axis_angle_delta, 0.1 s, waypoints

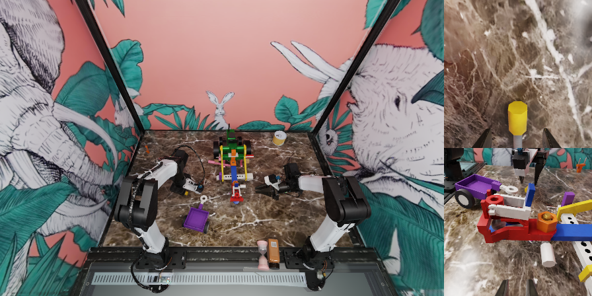R 272 -115 87, -2 97 -26, 100 2 3, 14. L 293 247 40, 1 -6 -100, -96 29 -3, 42. Camera -118 71 880, 63 -2 -77, 0 -100 2

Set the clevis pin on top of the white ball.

right position: 0.0 0.0 0.0; rotation: -0.06 0.99 -0.13 0.6; gripper: 1.4
left position: 0.0 -0.3 -2.0; rotation: -0.22 0.97 0.09 1.5; gripper: 4.2
